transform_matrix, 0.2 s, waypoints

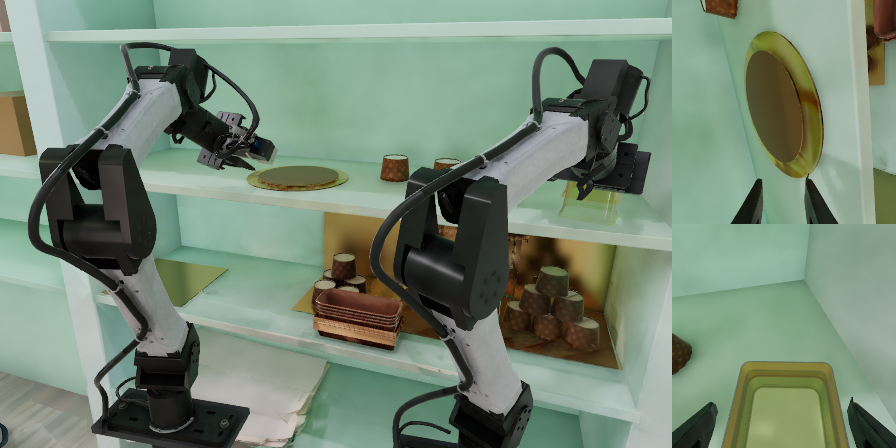R 287 -387 370, 85 -30 -42, -34 -94 -1, 90. L 298 199 367, 75 -35 -56, -51 24 -83, 27. Camera -522 -154 553, 92 21 -34, 23 -97 0
right matrix: 0.395 -0.341 0.853 0.287 -0.154 -0.940 -0.304 -0.387 0.906 -0.011 -0.423 0.370; gripper: 0.090
left matrix: -0.426 -0.510 0.747 0.298 -0.905 0.243 -0.350 0.199 -0.003 -0.825 -0.565 0.367; gripper: 0.027

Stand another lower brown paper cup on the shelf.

right matrix: 0.400 -0.344 0.849 0.286 -0.156 -0.939 -0.307 -0.388 0.903 -0.010 -0.429 0.373; gripper: 0.091
left matrix: -0.424 -0.507 0.750 0.296 -0.906 0.242 -0.348 0.198 -0.005 -0.827 -0.562 0.370; gripper: 0.031
